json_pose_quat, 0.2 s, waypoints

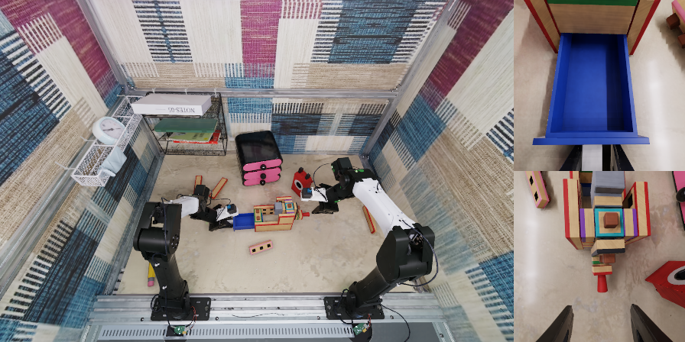R 327 -187 154, 10 48 -87, 99 1 12, 53. L 319 154 14, 2 -71 -71, -100 -6 3, 22. Camera -105 47 911, 63 -1 -78, -1 -100 1
{"right": {"position": [0.327, -0.187, 0.154], "rotation": [0.133, -0.671, -0.698, -0.213], "gripper": 0.053}, "left": {"position": [0.319, 0.154, 0.014], "rotation": [0.272, 0.676, -0.630, 0.269], "gripper": 0.022}}

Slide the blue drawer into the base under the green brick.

{"right": {"position": [0.327, -0.187, 0.153], "rotation": [0.134, -0.671, -0.697, -0.214], "gripper": 0.054}, "left": {"position": [0.323, 0.136, 0.015], "rotation": [0.258, 0.680, -0.630, 0.273], "gripper": 0.021}}
